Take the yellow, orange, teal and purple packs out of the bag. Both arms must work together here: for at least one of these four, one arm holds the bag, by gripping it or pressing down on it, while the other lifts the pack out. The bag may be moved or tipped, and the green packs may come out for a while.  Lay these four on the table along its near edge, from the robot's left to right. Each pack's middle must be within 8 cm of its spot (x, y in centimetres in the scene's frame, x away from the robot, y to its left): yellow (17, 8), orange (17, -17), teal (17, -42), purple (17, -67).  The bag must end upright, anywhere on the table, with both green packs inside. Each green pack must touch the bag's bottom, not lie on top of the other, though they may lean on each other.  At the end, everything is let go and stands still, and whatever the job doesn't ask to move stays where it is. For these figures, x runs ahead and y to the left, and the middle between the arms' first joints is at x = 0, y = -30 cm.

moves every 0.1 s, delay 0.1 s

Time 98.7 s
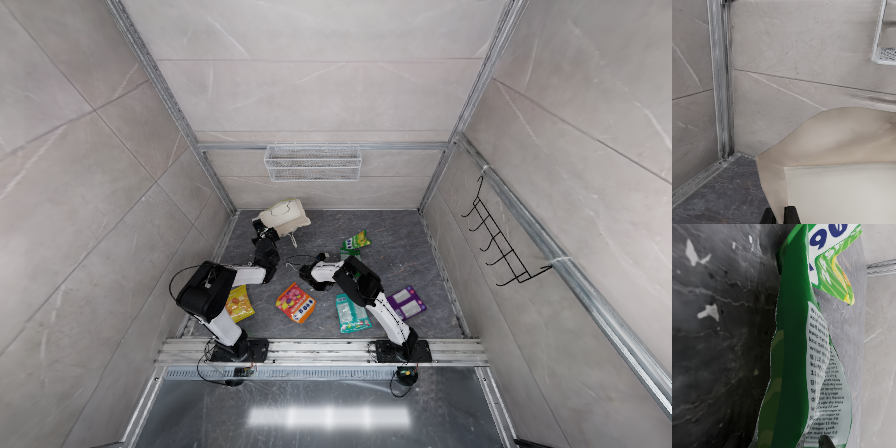C551 R509722362566544561548413512030 L415672388457494590590493543003

R495497506501500507474
R495496505501500507474
R495496505501501508474
R501482499500501507490
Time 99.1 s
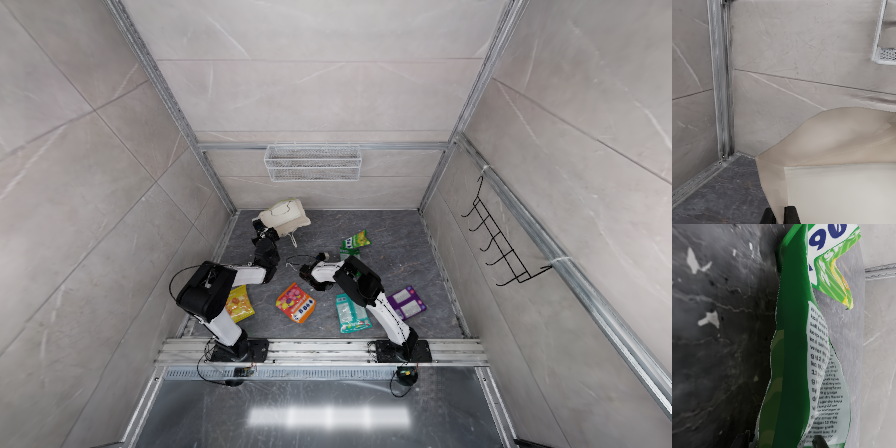C551 R509722363565544562548413512027 L415672388457494590590493543003

R507468493500501505490
R512455487
R516448485
R518448483
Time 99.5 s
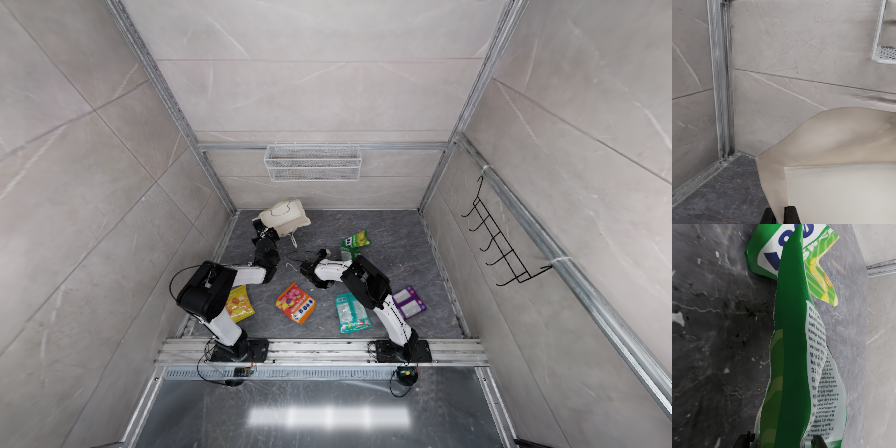C551 R510713361562548562555417510026 L415672388457494590590493543003

R520450481499500497490
R515467485498500496490
R511482489498500496490
R506494493498500496490
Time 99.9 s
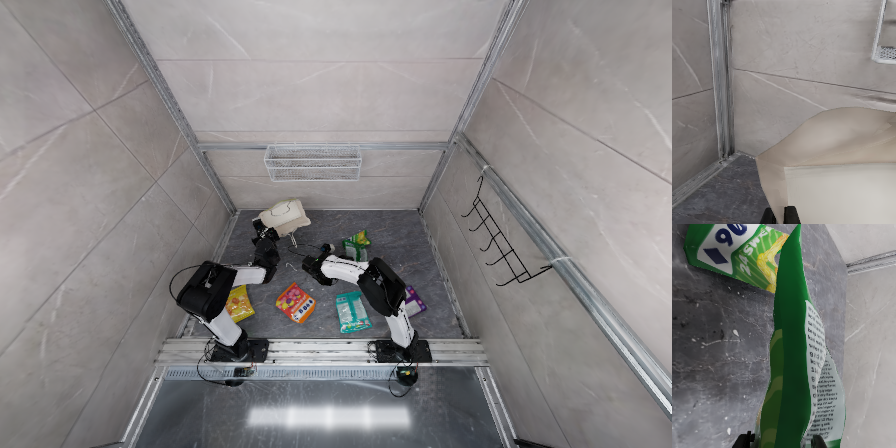C551 R515699358561549562556418510026 L415672388457494590590493543003

R504499495499500496490
R503498496500500497490
R502498496
R502498497
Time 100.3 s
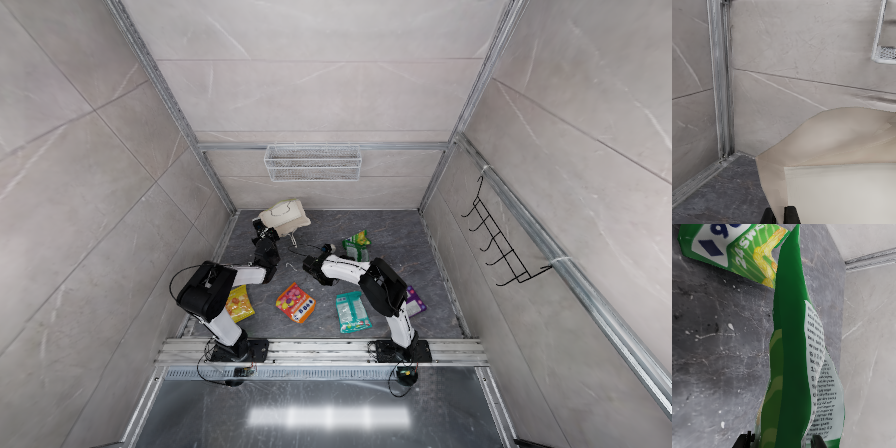C551 R516699357562549561555417511025 L415672388457494590590493543003

R501498498
hold
hold
hold
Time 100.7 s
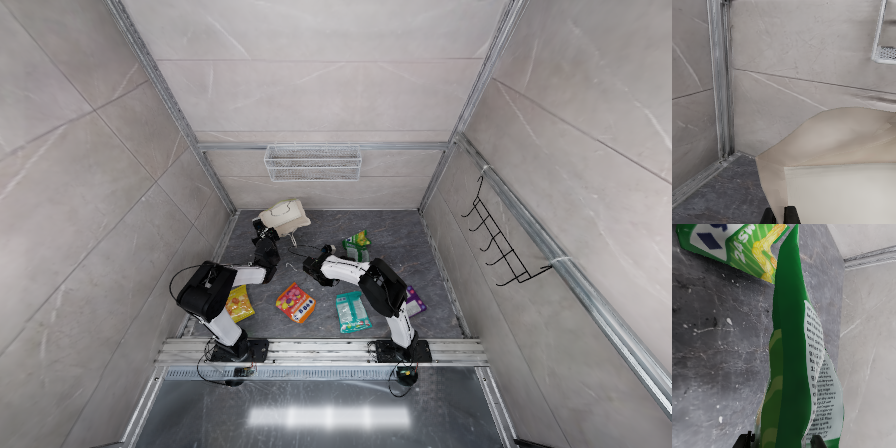C551 R516699356563549561554416511025 L415672388457494590590493543003

hold
R500498501
hold
R500499501
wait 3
